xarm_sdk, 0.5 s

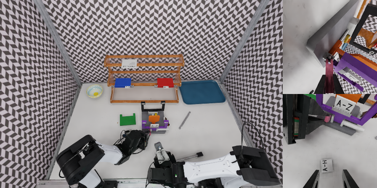R 142 -23 71, 75 15 -64, 32 -93 17, 40. L 268 39 56, 67 -57 -48, 57 -1 82, 13. Camera -104 64 875, 64 1 -77, -1 -100 -2
right.set_servo_cartesian([142.1, -22.9, 71.2, 165.5, -48.6, 30.1])
right.set_gripper_position(365)
left.set_servo_cartesian([267.7, 39.2, 55.8, 120.2, 18.7, 60.0])
left.set_gripper_position(121)

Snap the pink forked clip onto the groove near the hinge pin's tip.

right.set_gripper_position(368)
left.set_servo_cartesian([271.0, 37.6, 55.3, 119.7, 18.9, 59.3])
left.set_gripper_position(0)
